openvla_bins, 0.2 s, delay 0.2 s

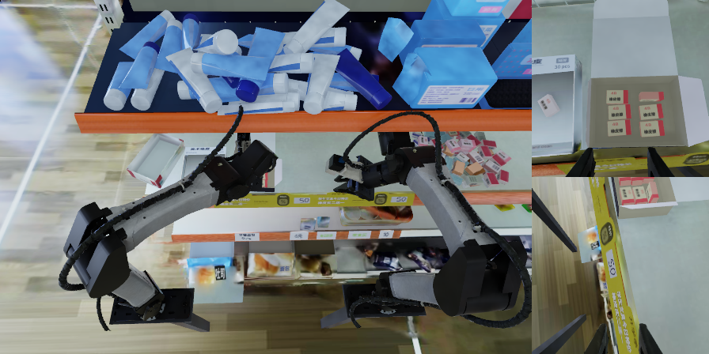R 194 21 814, -61 22 76, 18 -90 41, 27. L -58 -15 827, 1 -17 99, 100 5 0, 43. Camera 824, 1 -49 -87

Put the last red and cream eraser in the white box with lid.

done
